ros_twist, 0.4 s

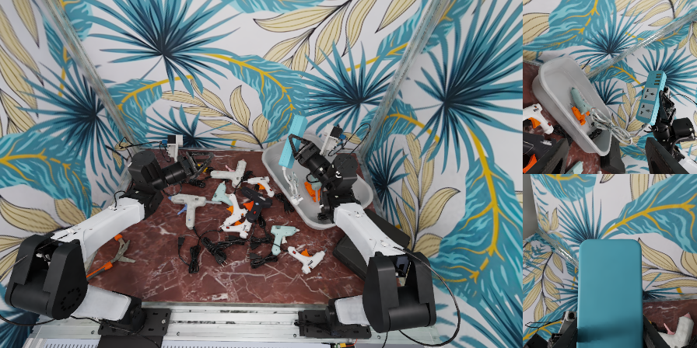R 440 -170 366, 79 59 18, 49 -43 -76, 46. L 414 100 301, 58 -81 -3, -40 -32 86, 65. Camera -65 -66 832, 62 -1 -78, 1 -100 1

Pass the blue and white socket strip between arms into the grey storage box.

right_twist: {linear: {x: 0.034, y: -0.169, z: 0.013}, angular: {x: -0.83, y: -0.32, z: -0.51}}
right_gripper: {position: 0.001}
left_twist: {linear: {x: 0.107, y: 0.139, z: -0.095}, angular: {x: 0.73, y: -0.05, z: 0.04}}
left_gripper: {position: 0.065}
